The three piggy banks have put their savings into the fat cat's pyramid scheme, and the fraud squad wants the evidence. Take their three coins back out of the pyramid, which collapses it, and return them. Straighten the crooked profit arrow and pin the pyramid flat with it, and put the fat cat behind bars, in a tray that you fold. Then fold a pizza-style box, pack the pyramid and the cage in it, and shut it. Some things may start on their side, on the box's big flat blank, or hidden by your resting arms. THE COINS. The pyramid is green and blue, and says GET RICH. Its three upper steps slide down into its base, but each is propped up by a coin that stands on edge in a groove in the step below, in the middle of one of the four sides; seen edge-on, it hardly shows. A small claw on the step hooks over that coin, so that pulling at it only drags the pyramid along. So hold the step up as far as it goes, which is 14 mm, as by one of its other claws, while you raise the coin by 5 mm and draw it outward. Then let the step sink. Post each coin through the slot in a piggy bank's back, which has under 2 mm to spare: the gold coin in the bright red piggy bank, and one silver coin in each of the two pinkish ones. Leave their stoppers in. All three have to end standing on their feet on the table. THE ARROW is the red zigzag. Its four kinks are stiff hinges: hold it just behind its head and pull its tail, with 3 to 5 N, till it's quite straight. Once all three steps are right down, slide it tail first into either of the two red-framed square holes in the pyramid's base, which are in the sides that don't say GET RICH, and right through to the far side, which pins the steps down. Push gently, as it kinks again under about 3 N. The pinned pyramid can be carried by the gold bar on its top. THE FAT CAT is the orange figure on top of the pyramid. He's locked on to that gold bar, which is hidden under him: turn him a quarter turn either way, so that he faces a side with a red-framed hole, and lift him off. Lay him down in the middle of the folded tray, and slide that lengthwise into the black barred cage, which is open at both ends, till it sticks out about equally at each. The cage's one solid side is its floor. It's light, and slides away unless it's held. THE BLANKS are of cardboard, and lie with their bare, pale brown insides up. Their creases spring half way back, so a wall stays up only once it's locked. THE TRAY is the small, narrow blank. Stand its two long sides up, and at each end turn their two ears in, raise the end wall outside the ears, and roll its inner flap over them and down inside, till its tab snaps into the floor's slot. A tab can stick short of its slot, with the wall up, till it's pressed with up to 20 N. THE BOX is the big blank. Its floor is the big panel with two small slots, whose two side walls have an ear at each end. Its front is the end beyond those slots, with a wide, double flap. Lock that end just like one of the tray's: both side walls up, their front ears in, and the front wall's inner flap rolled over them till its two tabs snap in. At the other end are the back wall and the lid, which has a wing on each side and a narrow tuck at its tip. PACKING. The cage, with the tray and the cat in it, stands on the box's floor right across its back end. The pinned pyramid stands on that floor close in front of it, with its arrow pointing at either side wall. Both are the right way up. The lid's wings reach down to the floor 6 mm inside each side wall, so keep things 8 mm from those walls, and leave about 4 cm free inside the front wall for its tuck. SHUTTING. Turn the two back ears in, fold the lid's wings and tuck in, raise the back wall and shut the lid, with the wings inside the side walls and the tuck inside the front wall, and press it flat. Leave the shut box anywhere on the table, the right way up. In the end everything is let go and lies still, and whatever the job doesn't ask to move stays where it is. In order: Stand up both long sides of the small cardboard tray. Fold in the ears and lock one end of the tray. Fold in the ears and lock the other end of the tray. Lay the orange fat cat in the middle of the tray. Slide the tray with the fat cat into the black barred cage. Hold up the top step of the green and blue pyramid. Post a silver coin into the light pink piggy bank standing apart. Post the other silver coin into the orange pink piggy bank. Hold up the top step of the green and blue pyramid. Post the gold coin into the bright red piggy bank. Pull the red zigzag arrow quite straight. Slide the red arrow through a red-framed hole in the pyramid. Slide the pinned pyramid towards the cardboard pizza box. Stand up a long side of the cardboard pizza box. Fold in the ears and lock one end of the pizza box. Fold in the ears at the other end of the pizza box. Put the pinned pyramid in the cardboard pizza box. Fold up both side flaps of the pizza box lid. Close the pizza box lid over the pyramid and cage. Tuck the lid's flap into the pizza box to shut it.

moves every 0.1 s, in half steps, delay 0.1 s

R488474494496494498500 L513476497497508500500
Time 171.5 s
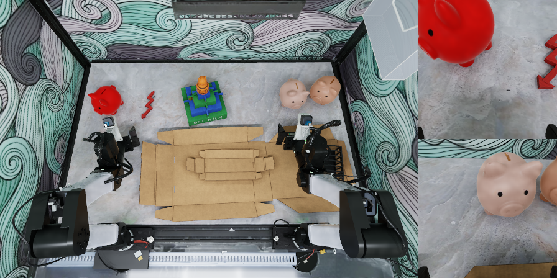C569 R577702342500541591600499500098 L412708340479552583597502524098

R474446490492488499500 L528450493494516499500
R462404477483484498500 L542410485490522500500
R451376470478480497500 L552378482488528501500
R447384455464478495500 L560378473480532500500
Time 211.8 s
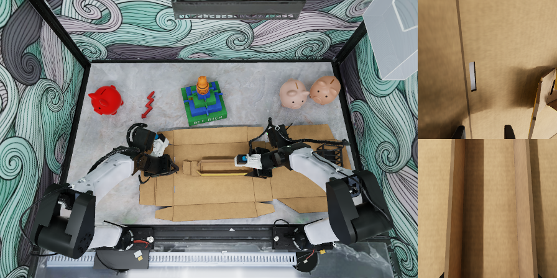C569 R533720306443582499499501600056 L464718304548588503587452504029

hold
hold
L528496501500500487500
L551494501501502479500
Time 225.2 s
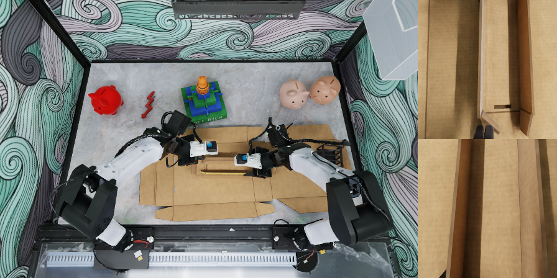C569 R532719306440580499500501600056 L493708314557582499501498400000

R510508503502502493500 L522534506498500491500
R510506503501500494500 L516536501
R507504502 L511534501
R507504502 L508532501497500500500
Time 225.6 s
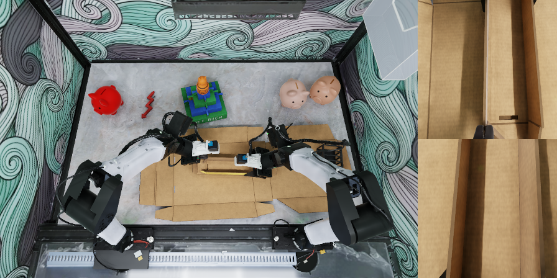C569 R532719306442581499500502600056 L495710315562579500500499400000

R505502504 L506528501
R505502504 L506526501
R510504503 L504524502498500501500
R515506503 L504522502
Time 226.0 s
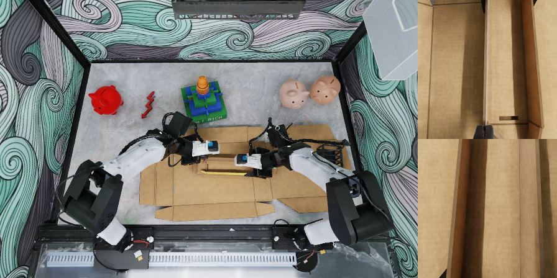C569 R532719306442581499500502600056 L496710315562579500500500400000

R520508502 L504520502
R524510502 L503518500498500501500
R527512499 L503518500
R528516496 L503518500
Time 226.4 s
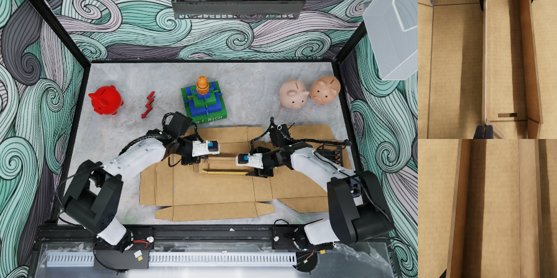C569 R534719307441581500499499600056 L496710315562578500500500400000

R521516491 L498502501
R516516488 L491486502
R513516487495500496500 L474480492500500513535
R513516487495500496500 L462474487500500520535
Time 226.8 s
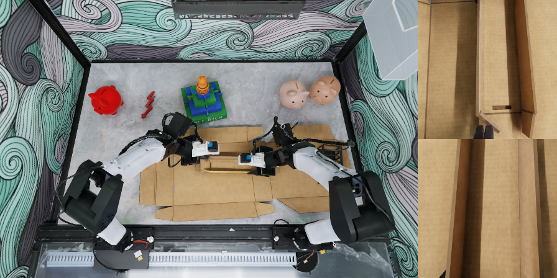C569 R535719308441581501499498600056 L494710314561579498500498400011

R513516487495502496500 L459468486504500525523
R513516487494502495500 L469470496505500519500
R512516486494502495500 L473480498506500521533
R513516487494502495500 L475488497504500522533
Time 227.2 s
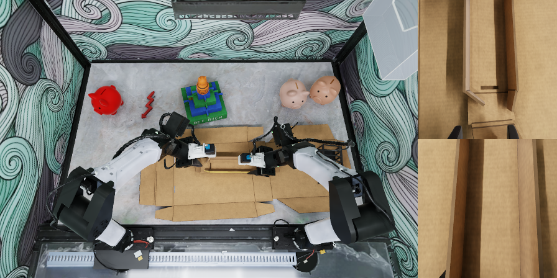C569 R535719308441581501499498600056 L490707311554584497499497400048

R513516487495502496500 L474490495504498522518
R513516487495502496500 L476486498506498521500
R513516487494502495500 L482482499509500518500
R512516486494502495500 L484484499509500518513
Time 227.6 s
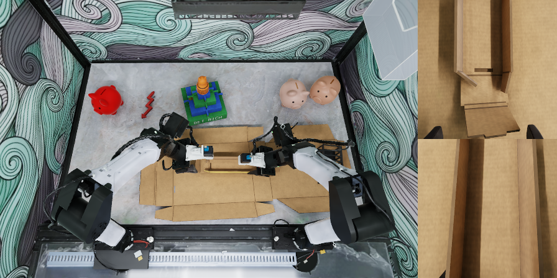C569 R535719308441581501499498600056 L485708309545589497501496400067

R513516487494502495500 L484484499508500517513
R513516487494502495500 L487484503507500515508
R513516487495502496500 L492484506506500511500
R513516487495502496500 L499482508508500507500
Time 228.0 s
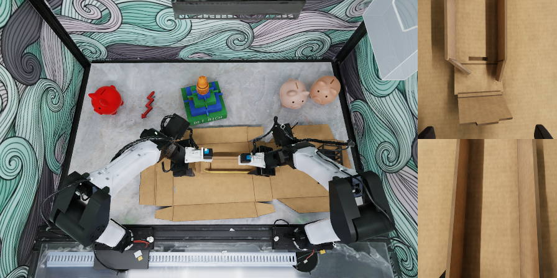C569 R535719308441581501499498600056 L483708308539592497501497400080

R512516486494502495500 L502484509508502504500
R512516486494502495500 L503484508507502502500
R513516487494502495500 L503484508507502502500
R513516487494502495500 L502484509507500502500
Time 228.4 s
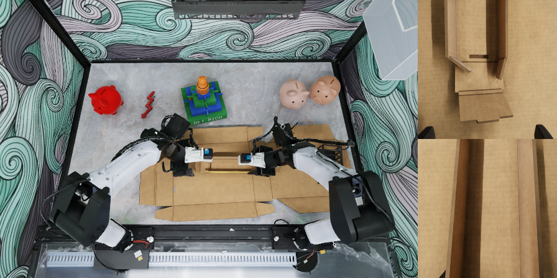C569 R535719308441581501499498600056 L483708308538592497501497400080

R513516487495502496500 L503484508507500502500
R513516487494502495500 L505482509507500502500
R512516486494502495500 L505484509507500502500
R513516487494502495500 L505484509507500502500
R513516487495502496500 L503482510507500502500
R513516487495502496500 L505482509507500502500
R513516487494502495500 L505482509507500502500
R513516487494502495500 L505482509506500501500
R513516487495502496500 L506482511507500499500
R513516487495502496500 L504482512507500499500
R512516486494502495500 L504482512507500499500
R513516487494502495500 L505482509506500501500
R513516487495502496500 L505482509506500501500
R512516486495502496500 L505482509506500501500
R513516487494502495500 L506482511507500499500
R513516487494502495500 L506482511507500499500
R513516487494502495500 L505484509506500501500
R513516487494502495500 L503488508
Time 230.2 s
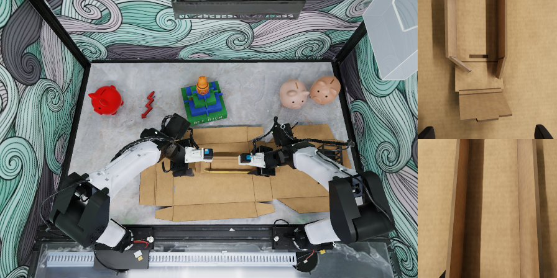C569 R535719308441581501499497600056 L483707308539592498501497400080

R513516487494502495500 L503488508
R512516486495502496500 L503490508
R512516486495502496500 L502490506
R510512490495500496500 L503490508
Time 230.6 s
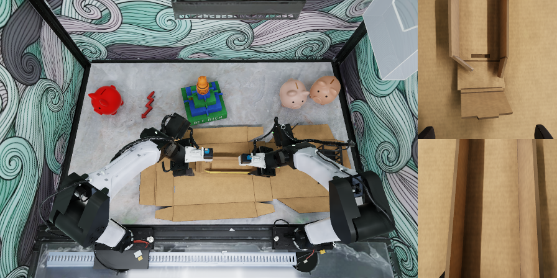C569 R536720307441581500499499600056 L483707308539592498500498400080

R506508495 L502492506
R506508498 L502492506
R506508498 L503492508
R506508498 L511508511
R506508498 L521524514504496502500
R506506498 L530534509
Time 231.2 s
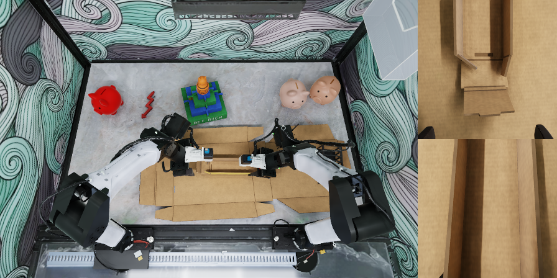C569 R536720307441581500499499600056 L484707308539592499500498400080

R506506498 L535544506
R504504499 L525540503498496504500
L522534503498496504500
L520530502498496504500
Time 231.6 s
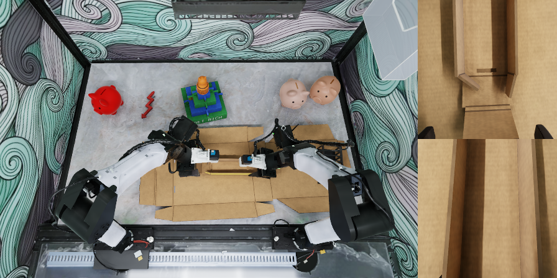C569 R536721306441581499499500600056 L488710308539592499499499400080

L521526501
L521524501
L519524505
L519524505502496503500
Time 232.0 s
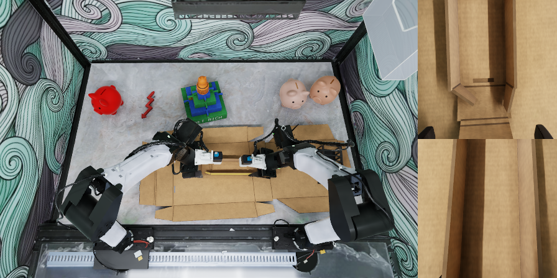C569 R536721306442581499499500600056 L491712307539592498499499400080

L516520508
L515520509
L511522507501496504500
L508522507501496504500
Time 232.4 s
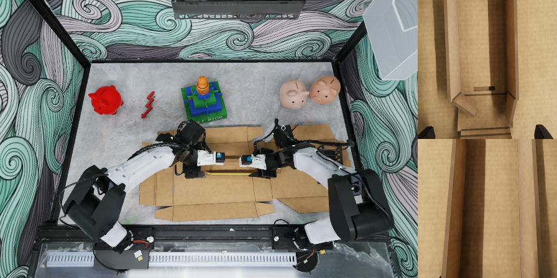C569 R537721306442581499499501600056 L493713307539592499499500400080

L506518505498496504500
L505516506
L505516506498496504500
L505514506
